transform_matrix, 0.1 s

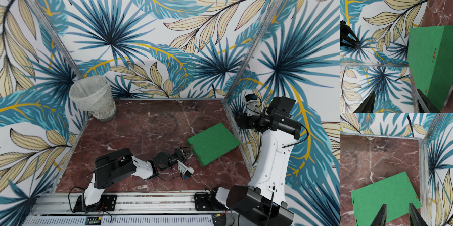R 320 -416 311, 71 6 -70, 9 -100 0, 31. L 226 -191 125, 42 -91 2, 1 -1 -100, 56. Camera -38 -64 798, 62 -1 -78, -1 -100 1
right matrix: 0.702 0.089 0.706 0.320 0.061 -0.996 0.065 -0.416 0.709 -0.003 -0.705 0.311; gripper: 0.031
left matrix: -0.908 0.010 0.418 0.226 -0.419 -0.014 -0.908 -0.191 -0.003 -1.000 0.017 0.125; gripper: 0.056

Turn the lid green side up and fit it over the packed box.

right matrix: 0.701 0.089 0.708 0.320 0.061 -0.996 0.064 -0.416 0.710 -0.002 -0.704 0.311; gripper: 0.030
left matrix: -0.897 0.010 0.442 0.229 -0.442 0.004 -0.897 -0.189 -0.011 -1.000 0.001 0.128
